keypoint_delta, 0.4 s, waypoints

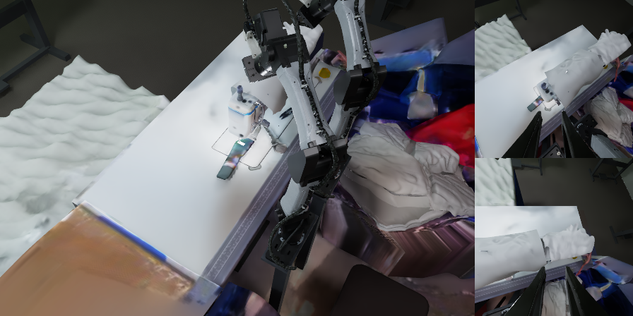R 196 715 1082, -35 75 57, 65 -24 72, 30. L 51 723 854, -21 76 62, 92 -6 39, 30. Camera 1097, 0 79 61, 100 0 0

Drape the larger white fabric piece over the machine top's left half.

R500500500503498505497500498 L500500500502498504494498500
